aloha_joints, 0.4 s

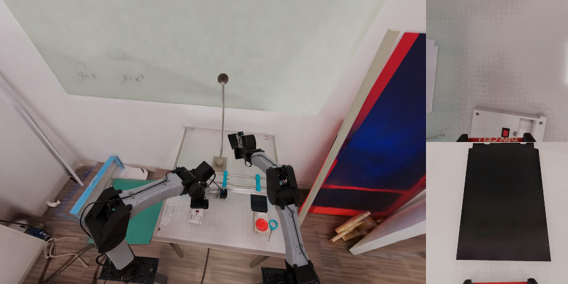R joints 16 147 114 -13 0 0, 622 -130 14, 66 19 -73, 28 -96 0, 43. L joints -42 100 73 -48 12 45, 252 35 103, 5 -31 -95, -100 -3 -4, 43. Camera -64 -4 883, 65 3 -76, 7 -100 2
[-0.735, 1.745, 1.270, -0.846, 0.206, 0.785, 0.46, 0.281, 2.571, 1.984, -0.223, 0.001, -0.008, 0.46]

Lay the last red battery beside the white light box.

[-0.762, 1.785, 1.208, -0.683, 0.205, 0.884, 0.40, 0.281, 2.571, 1.984, -0.223, 0.001, -0.008, 0.40]
